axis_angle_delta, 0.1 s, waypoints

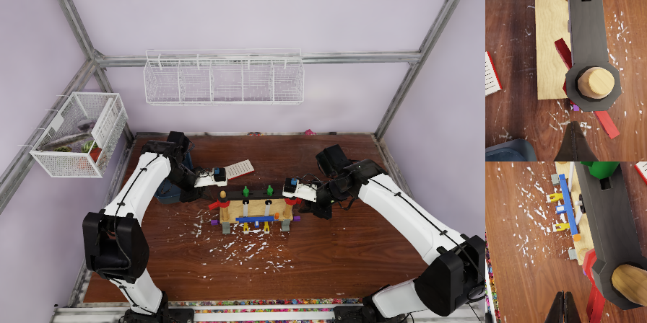R 263 -118 183, 9 46 -88, 98 -20 -1, 0. L 312 164 180, -1 -53 -85, -100 2 0, 0. Camera -121 63 886, 63 -1 -78, -1 -100 0

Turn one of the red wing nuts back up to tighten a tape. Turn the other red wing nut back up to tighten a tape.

right position: 0.0 1.4 -0.6; rotation: 0.86 -0.20 0.47 4.0
left position: 0.1 0.0 0.0; rotation: 0.38 0.92 0.10 0.5
